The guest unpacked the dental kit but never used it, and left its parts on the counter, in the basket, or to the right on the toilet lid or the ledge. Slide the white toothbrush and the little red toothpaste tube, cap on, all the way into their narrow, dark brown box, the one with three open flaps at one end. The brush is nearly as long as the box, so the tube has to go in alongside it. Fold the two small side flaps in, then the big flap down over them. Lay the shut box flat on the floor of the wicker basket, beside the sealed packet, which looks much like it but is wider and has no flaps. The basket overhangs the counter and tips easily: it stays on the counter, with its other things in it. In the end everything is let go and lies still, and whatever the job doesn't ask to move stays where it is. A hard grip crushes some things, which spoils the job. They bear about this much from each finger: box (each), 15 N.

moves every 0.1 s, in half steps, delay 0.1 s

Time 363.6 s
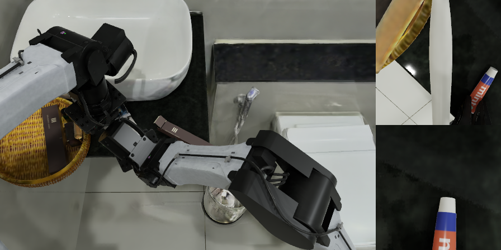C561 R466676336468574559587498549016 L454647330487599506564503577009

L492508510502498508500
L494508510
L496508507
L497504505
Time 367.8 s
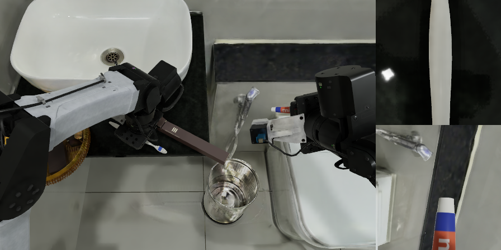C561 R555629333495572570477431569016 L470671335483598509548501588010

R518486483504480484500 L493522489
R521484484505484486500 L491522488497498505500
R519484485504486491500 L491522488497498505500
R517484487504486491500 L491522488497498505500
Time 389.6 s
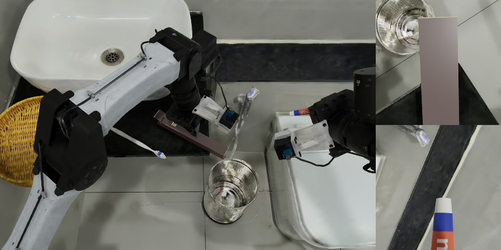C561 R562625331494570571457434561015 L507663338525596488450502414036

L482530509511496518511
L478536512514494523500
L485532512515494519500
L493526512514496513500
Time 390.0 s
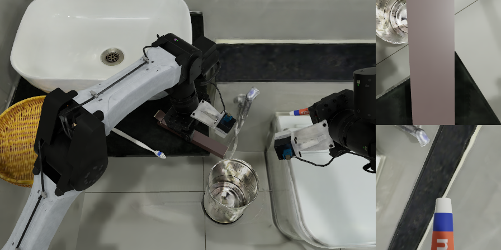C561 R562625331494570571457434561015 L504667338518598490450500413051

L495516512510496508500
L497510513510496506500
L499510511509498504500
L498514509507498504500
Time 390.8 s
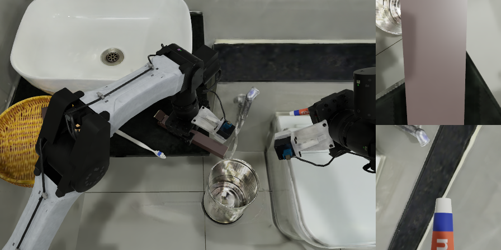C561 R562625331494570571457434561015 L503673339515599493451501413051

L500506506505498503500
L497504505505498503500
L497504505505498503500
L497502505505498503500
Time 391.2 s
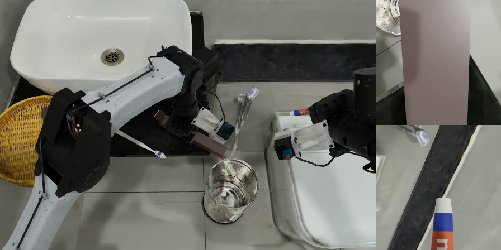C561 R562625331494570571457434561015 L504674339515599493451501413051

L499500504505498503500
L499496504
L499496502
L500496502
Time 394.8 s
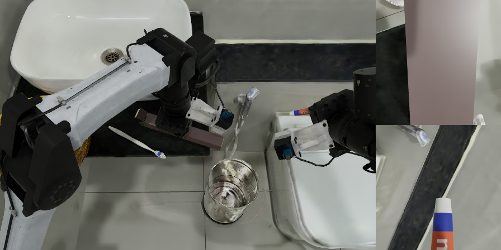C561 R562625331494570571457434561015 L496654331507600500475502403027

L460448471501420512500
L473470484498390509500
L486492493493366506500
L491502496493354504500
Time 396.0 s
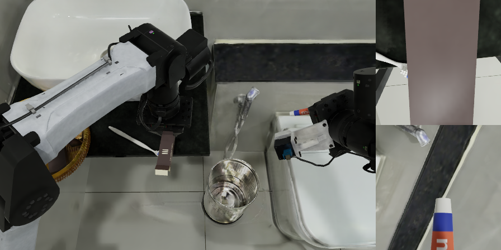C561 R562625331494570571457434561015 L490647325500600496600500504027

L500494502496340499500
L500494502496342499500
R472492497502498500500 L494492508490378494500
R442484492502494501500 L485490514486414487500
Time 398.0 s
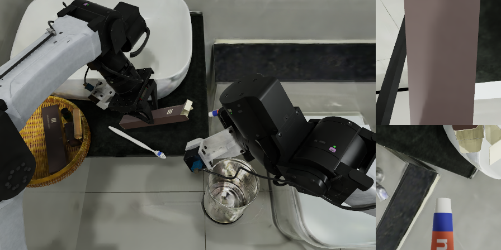C561 R519619326482565574450429550015 L483643334542588478528510595027

R481506507 L496510493492498500500
R481506507 L495510497494498501500
R481506507 L496510501
R481506507 L496508501
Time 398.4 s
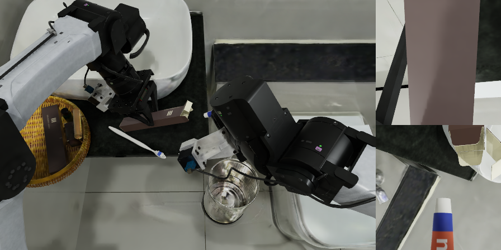C561 R517621327482565574450430550015 L483644333542587475528513595027

R485504506 L499504502
R489502505
R495498503
R497498503
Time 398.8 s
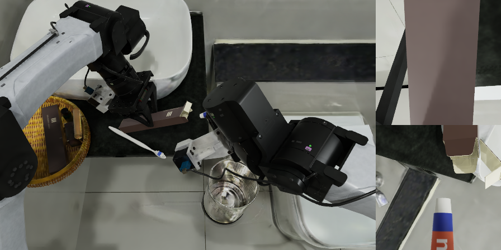C561 R515622327482565574450429550015 L482645333542587475528515595027

R497498503
R497498503
hold
hold
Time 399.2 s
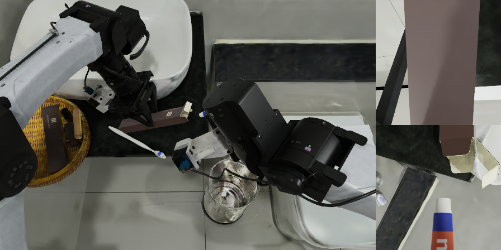C561 R515622327483564574450429550015 L482645333542587475527515595027

hold
hold
hold
R488498501
R478496503500498498500
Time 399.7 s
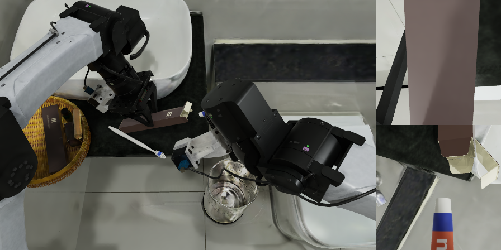C561 R515622328483564575451429550015 L482645333542587475527515595027

R472494505
R475492506
R483492506
R489490505
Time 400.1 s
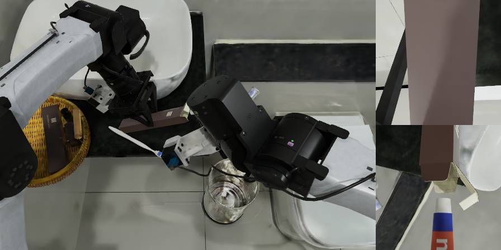C561 R510621329482564575450429549015 L482645333542587475527515595027

R492490502
R494492501
R492494500
R492496500
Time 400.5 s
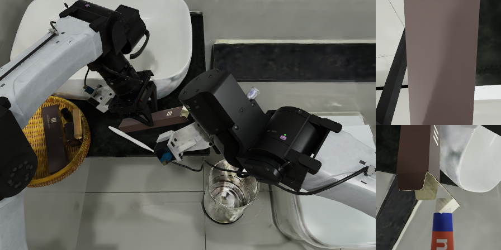C561 R508619330482563575451428549015 L482644333542587475527514595027

R490498501
R490500501
R490502501
R490504501
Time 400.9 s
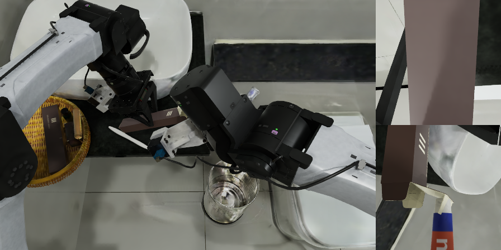C561 R505618331482563575451428549015 L482644333542587475527514595027

R492504500
R494506500
R498506499
R501504498
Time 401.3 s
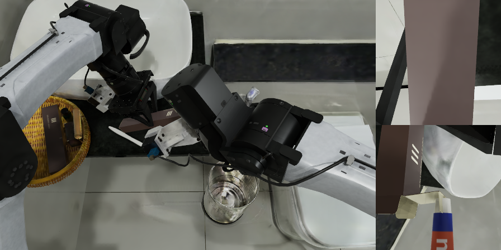C561 R503619331482563575451428549015 L482644333542587475527514595027

R509508496
R516512492
R524516490
R530518488
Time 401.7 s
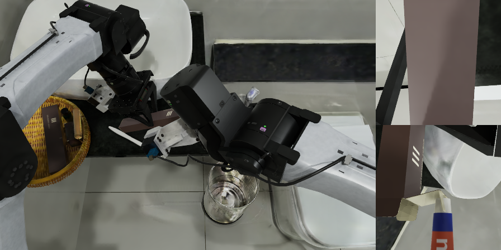C561 R503619331482564575450429549015 L482644333542587475527514595027

R534510487
R528502489
R526502489
R527506491
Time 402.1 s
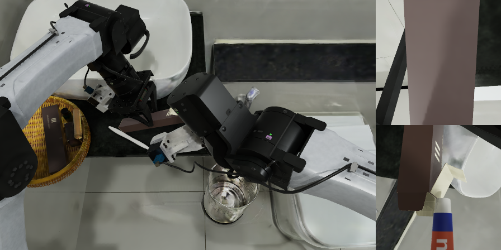C561 R505621330483564575450429549015 L482644333541588475527514595027

R529508493
R525504494
R521500495
R515500494
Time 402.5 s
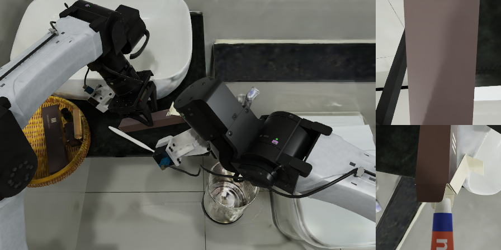C561 R508623329484564575450429550015 L482644333541588475527514595027

R515502494
R514500497
R512498497
R512498497
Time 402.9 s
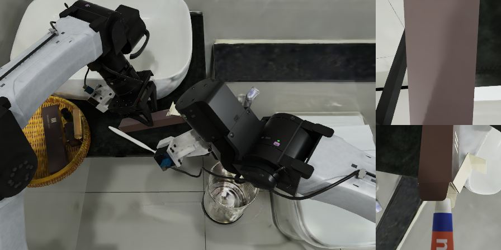C561 R508623329483564575450429550015 L482644333541588475527514595027

R512498497
R510498498
R505500497
R501502498
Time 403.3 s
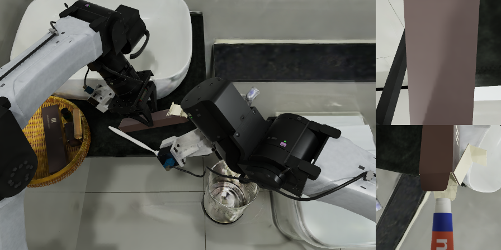C561 R509622328483564575450429549015 L482644333541588475527514595027

R501504498
hold
hold
hold
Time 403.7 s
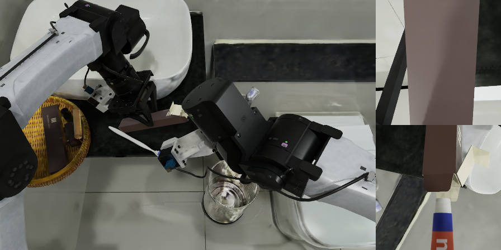C561 R509623328482564574449429549015 L482644333541587475527514595027

hold
R499504504502502500500
R496506507504504499500
R494506508
R490506509
R487510507
R485514508
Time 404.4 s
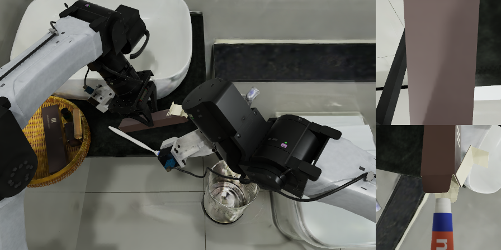C561 R509622329482564575450428549015 L482644333542587475527514595027

R484518508
R484520508
R481520507
R481518505
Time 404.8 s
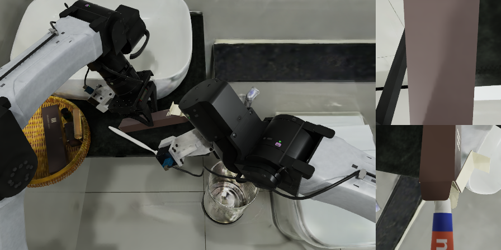C561 R508624330483564575450429549015 L482644333542587475527514595027

R483514504
R486512503
R488510503
R490508502
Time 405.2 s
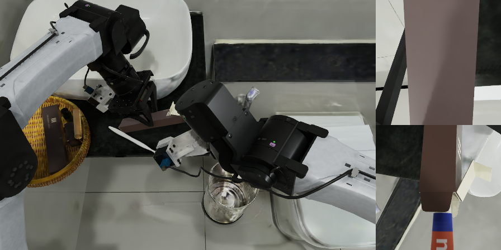C561 R507624330483563575449429549015 L482644333542587475527514595027

R490510502
R492508502
R495502503
hold
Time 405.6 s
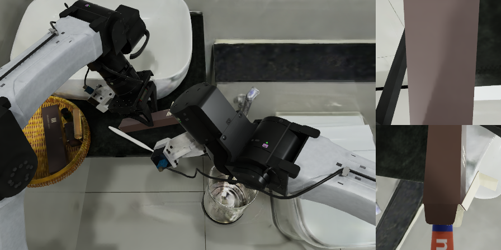C561 R506626330484564575449429549015 L482644333542587475527514595027

R498496500
R498496500
R498496500
hold
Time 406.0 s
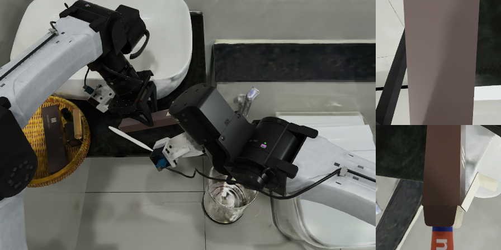C561 R506626330485563576450429549015 L482644333542587475527514595027

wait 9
R492506500
R486510502
R480514503
R486510503
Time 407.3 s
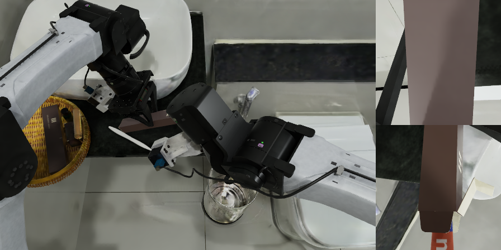C561 R505627330484563576450429549015 L482644333542587475527514595027

R486506503
R486504503
R484506504
R484510504
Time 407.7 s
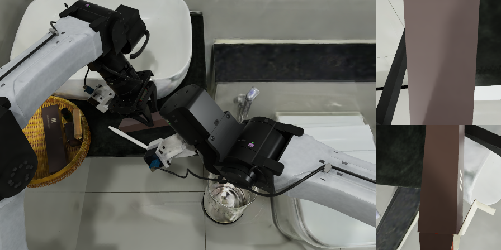C561 R503628330484564575449429549015 L482644333542587475527514595027

R489506505
R495502503
hold
hold
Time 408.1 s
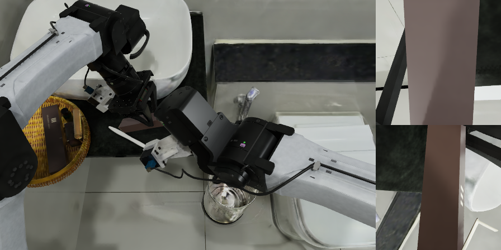C561 R501630331484564575449429549015 L482644333542587475527514595027

hold
hold
hold
hold
hold
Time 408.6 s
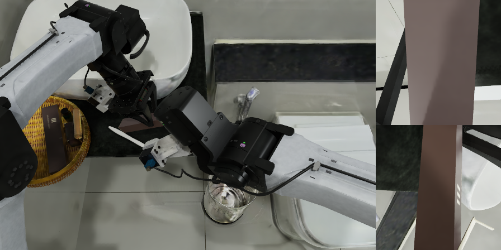C561 R501629331484563576450429549015 L482644333542587475527514595027

hold
hold
R500502500500500500521
R500502500500500500521
R500502500500500500512
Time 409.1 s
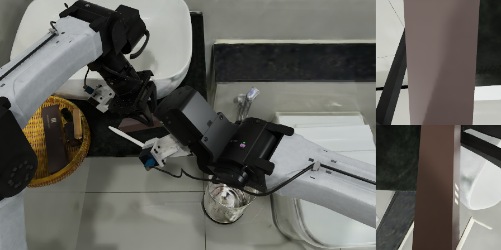C561 R501629331484563576450428549035 L482644333542587475527514595027

hold
R501504498
R501504498
R509490485
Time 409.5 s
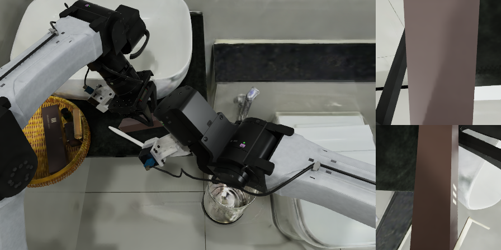C561 R501629331484563576450428549036 L482644333542587475527514595027

R517476471
R537456460
R556438451498500500500
R556440461
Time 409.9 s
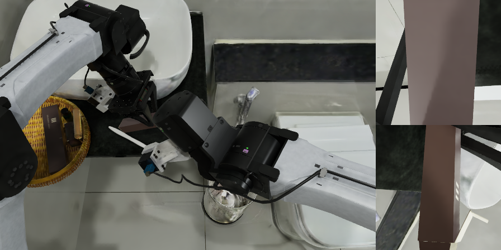C561 R502626328483563576450428548036 L482644333542587475527514595027

R551470473488508511500
R543504483478512520500
R533528494471514530500 L490490476499492488500
R528542497466516537500 L482478453497484474500
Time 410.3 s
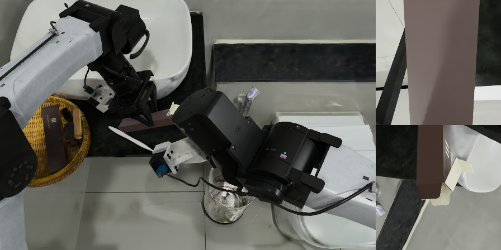C561 R508621324482564575457426553036 L482645333542587475527514595027

R518548498466514537500 L466468432498478468500
R506544499469512541500 L463450437507476463500
R500528498476508537500 L475452459510482466500
R495522497478508536500 L471468460508486473500
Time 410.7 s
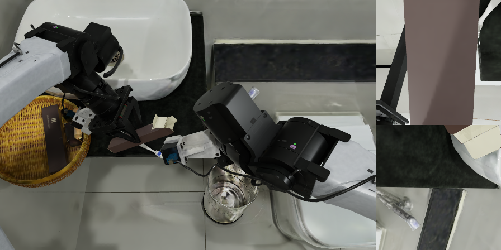C561 R512629326479572566474430567036 L475642321554581476520516597027

R491516498480508536500 L462484458505490478500
R491518498480508536500 L449492445503492481500
R489520499478508536500 L444486442506492482500
R487522497478508536500 L444482440508494482500
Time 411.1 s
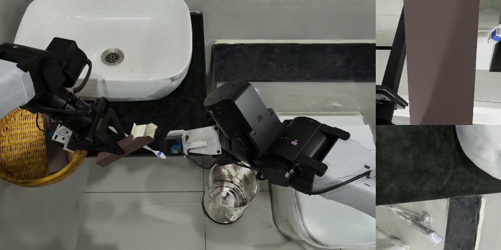C561 R512633326473574561488434574036 L468641313563575481513515598027

R483520498478508536500 L445484438506496482500
R475528498475510539500 L465490451503500487500
R469534500472512542500 L485494467502504491500
R456540499468514545500 L501496481502506493500
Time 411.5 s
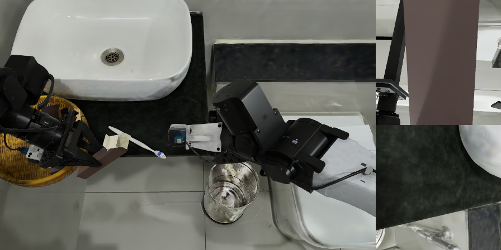C561 R511637327465575556503441580036 L459639307569571486509511599027

R448544497466516546500 L502496485501504496500
R437540497465516548500 L504498484
R434538498465516550500 L502498483
R431536497468516552500 L503498487
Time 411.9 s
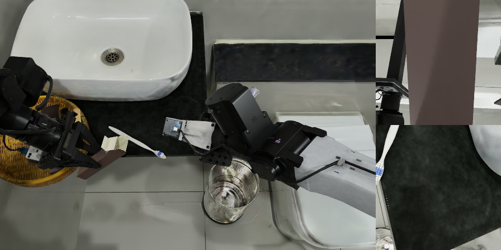C561 R504645327455575549522456587036 L459639306569571485511510599027

R431534495468516552500 L500496492
R433528494469514549500 L501496496
R436520493472512544500
R447514493477508539500
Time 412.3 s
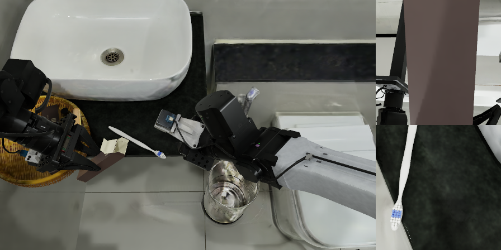C561 R496652328445571544538475589036 L459638305570570485511510599027

R461506493485504529500
R469506493486502524500
R471506493487502522500
R473512490486502520500
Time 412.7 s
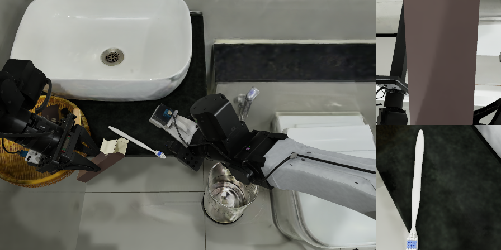C561 R491653328439567542546486588036 L459638305570570485511510599027

R477516489488500518500
R477514489487500516500
R479512491489500515500
R479510491489498515500
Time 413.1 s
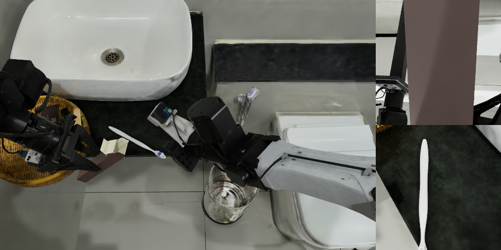C561 R488655328436564541550494587036 L459638305570570485511510599027

R483508490493498512500
R489508488494496508500
R493506489495496505500
R495508489497494503500
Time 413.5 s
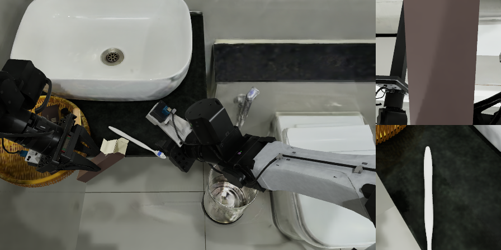C561 R486655328433562541551498586036 L459638305570570485511510599027

R497508488497494503500
R497508488497494503500
R498508490
R499506494
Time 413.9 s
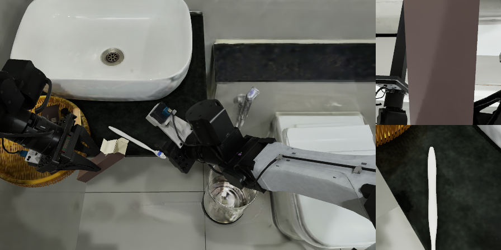C561 R485656327432562540550499586036 L459638305570570485511510599027

hold
hold
hold
hold
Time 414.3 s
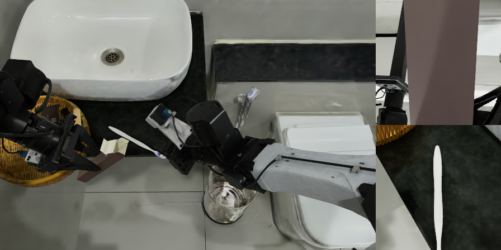C561 R485656327431562538549501587036 L459638305570570485511510599027

hold
R482516511
R462532520
R445544528
R435532535504500501500
